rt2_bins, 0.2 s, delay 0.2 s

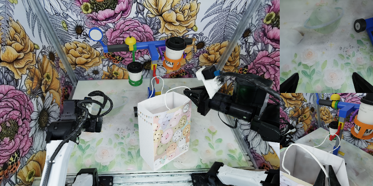R 215 -111 469, 68 65 -34, 69 -72 -1, 7. L 234 296 236, 57 -8 -82, -14 -99 0, 94. Camera -109 72 860, 64 -2 -77, -3 -100 0

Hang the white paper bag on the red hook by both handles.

0 142 134 119 124 132 130 251 128 128 128 128 128 128 0
